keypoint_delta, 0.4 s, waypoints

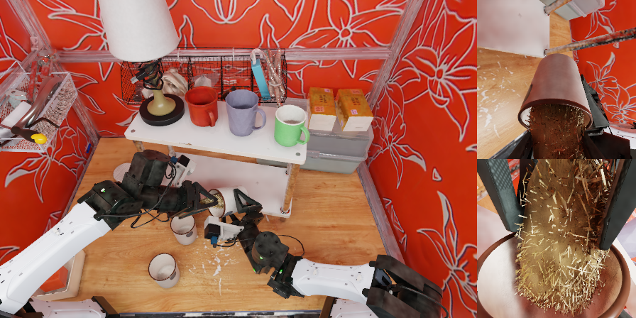R -24 637 388, -44 -8 89, 46 -88 15, 73. L -80 600 360, 78 58 23, 61 -78 -14, 42. Camera 882, -1 76 64, 100 1 0

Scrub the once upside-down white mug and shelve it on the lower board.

R500500500505491502495509498 L508501494465559493477488553
